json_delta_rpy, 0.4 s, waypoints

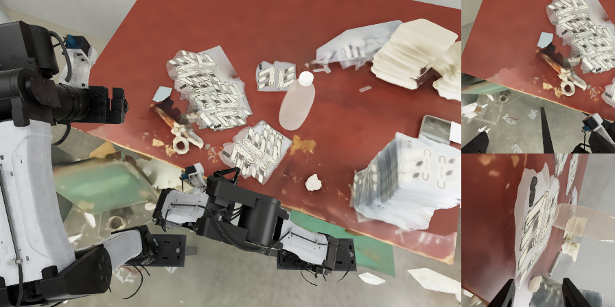R 202 -8 54, 70 -60 -39, 40 -12 91, 46. L 280 272 307, 46 -1 -89, -3 -100 0, 95. Camera 2 -6 807, 34 2 -94, 2 -100 -1

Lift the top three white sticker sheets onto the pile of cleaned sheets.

{"right": {"position": {"x": 3.7, "y": 2.7, "z": -1.4}, "rotation": {"roll": 3.4, "pitch": -9.4, "yaw": -0.4}, "grip": 0.47}, "left": {"position": {"x": 0.0, "y": -0.1, "z": 0.0}}}
